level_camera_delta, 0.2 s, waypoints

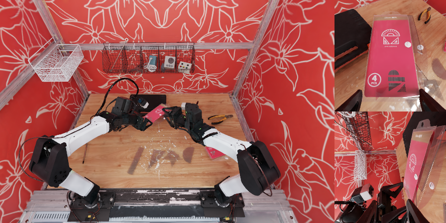R -12 612 540, -74 23 64, 18 97 -14, 44. L -122 671 539, 55 67 49, 74 -14 -66, 80. Camera 848, 0 74 67, 100 0 0

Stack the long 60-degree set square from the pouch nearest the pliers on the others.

R485535493483502484494 L501498501501500499459
